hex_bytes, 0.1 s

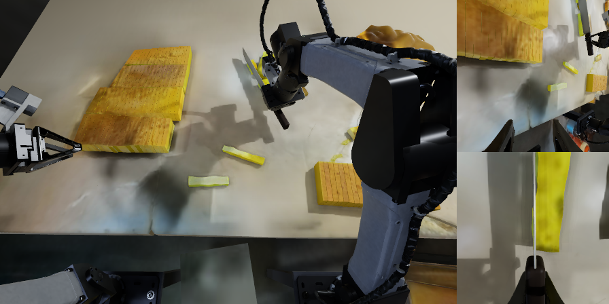R 131 516 410, -6 97 25, 95 -3 32, 16. L -318 381 195, 56 74 37, 79 -61 1, 42. Camera 557, -1 89 45, 100 1 0

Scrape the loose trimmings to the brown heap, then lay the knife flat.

8078227FF7FC807809FFF8008008007F88048008C9
